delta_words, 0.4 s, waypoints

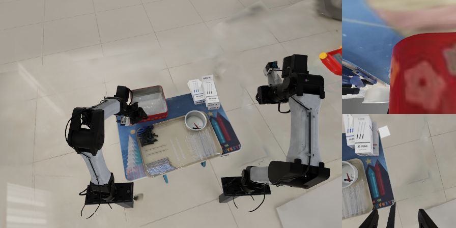R 365 630 450, -1 89 46, 100 -2 5, 50. L -142 892 512, 60 78 17, -21 -4 98, 3. Camera 941, -1 86 51, 100 1 0

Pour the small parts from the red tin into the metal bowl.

R right 0 tipaway 0 open 1 L right 1 down 3 near 11 tipnear 3 tipright 2 close 3
